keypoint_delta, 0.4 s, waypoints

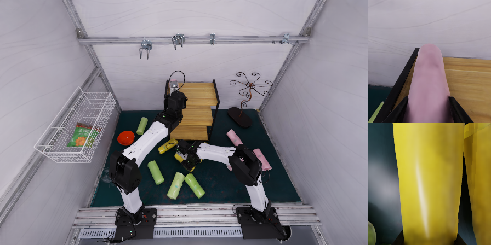R 24 871 401, -11 99 12, 71 0 70, 39. L -53 506 634, -9 15 99, 100 0 9, 45. Camera 892, -1 76 65, 100 1 0

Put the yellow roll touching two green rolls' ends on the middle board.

R500482500527500528472501474 L502504513526492499494493503
